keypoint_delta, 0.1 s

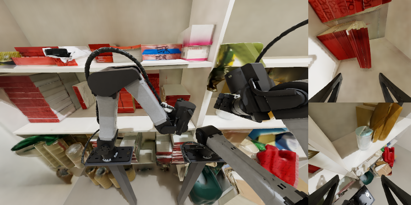R 336 212 310, 50 52 69, 79 5 -61, 93. L 144 277 436, 22 6 97, 21 -98 1, 80. Camera 443, -1 50 86, 100 2 0

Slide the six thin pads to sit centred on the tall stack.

R500500500 L496504494547507485517508495
